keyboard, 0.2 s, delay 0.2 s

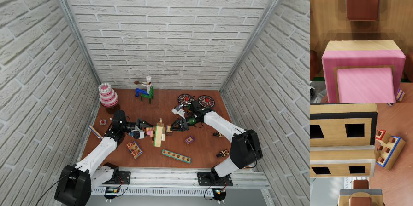R 109 687 349, -92 29 -26, 4 74 67, 31. L -1 622 306, 100 3 -8, -8 69 -72, 31. Camera 889, 1 79 62, 100 -1 0

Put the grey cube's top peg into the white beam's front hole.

R> r1 w1 x31 L> x31
